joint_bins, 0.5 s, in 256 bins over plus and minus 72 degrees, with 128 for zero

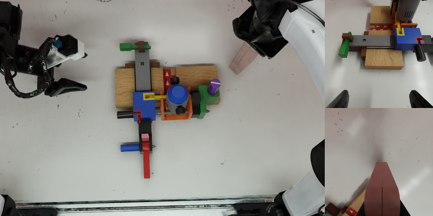R joints 15 103 96 -73 13 62, 368 -243 177, 23 -17 -96, -74 -67 -6, 31. L joints -4 104 67 -45 54 80, 331 148 106, 4 -81 -58, -100 -5 0, 76. Camera 0 0 854, 31 -5 -95, -3 -100 4

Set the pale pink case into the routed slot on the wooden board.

154 142 148 124 124 100 66 128 128 128 128 128 128 211
